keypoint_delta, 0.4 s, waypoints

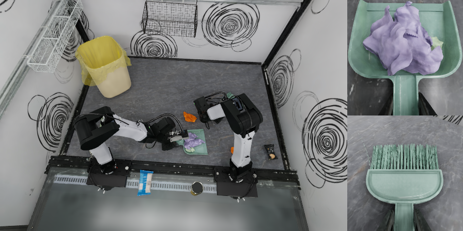R 282 930 542, 65 54 53, 63 0 -78, 23. L 24 927 343, 60 80 5, 8 0 -100, 26. Camera 945, 1 88 48, 100 -1 0

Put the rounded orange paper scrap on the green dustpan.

R502495496458509549545499442 L495500496494505430484509562
